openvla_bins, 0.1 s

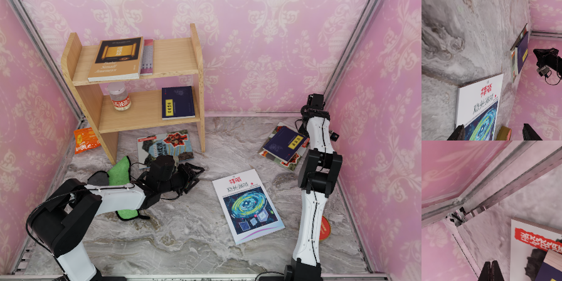R 446 -55 1105, 35 12 93, -49 87 7, 0. L -44 128 908, 72 -9 69, 39 -77 -50, 53. Camera 877, 0 -63 -78

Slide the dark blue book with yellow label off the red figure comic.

128 128 128 128 128 128 0 128 128 128 128 128 128 149
